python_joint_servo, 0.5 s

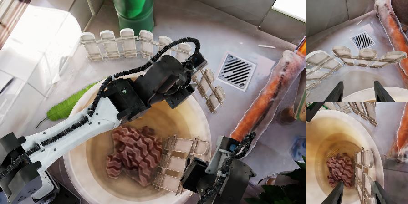R joints 16 77 68 -50 -18 11, 305 -77 203, 39 44 -81, 26 -89 -36, 48. L joints -18 99 81 -24 1 1, 465 67 201, 70 -25 -67, -33 -94 0, 48. Camera 198 -18 1016, 19 14 -97, 59 -81 0
right.servo_j([0.282, 1.336, 1.188, -0.869, -0.319, 0.193])
right.gripper.move(0.048)
left.servo_j([-0.311, 1.722, 1.411, -0.427, 0.021, 0.020])
left.gripper.move(0.048)

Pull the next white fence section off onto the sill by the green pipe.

right.servo_j([0.242, 1.536, 1.473, -0.958, -0.406, -0.079])
left.servo_j([-0.251, 1.625, 1.291, -0.306, -0.177, -0.118])
left.gripper.move(0.047)
